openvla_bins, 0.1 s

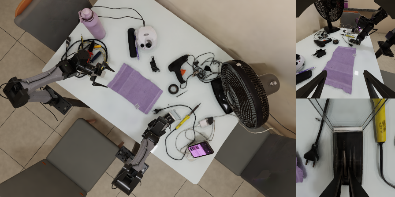R 74 164 1289, 28 -15 95, 60 80 -5, 16. L -215 -110 1137, 85 39 35, -39 92 -8, 91. Camera 1320, 0 -7 -100

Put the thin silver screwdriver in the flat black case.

127 117 117 130 132 129 57 128 128 128 128 128 128 254
